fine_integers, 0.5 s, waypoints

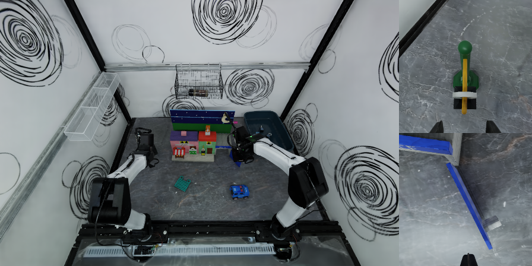R 337 -165 107, 26 2 -97, 9 -100 0, 0. L 385 355 125, 62 36 -70, 49 -87 0, 36. Camera -128 55 890, 64 0 -77, -1 -100 0
33698,-16528,10724,-31005,-1443,-4077,0,38472,35514,12456,-26330,-6912,-11077,3595

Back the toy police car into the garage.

25470,-18435,9858,-29432,-7357,-1913,7973,38461,35516,12444,-26331,-6913,-11074,3658
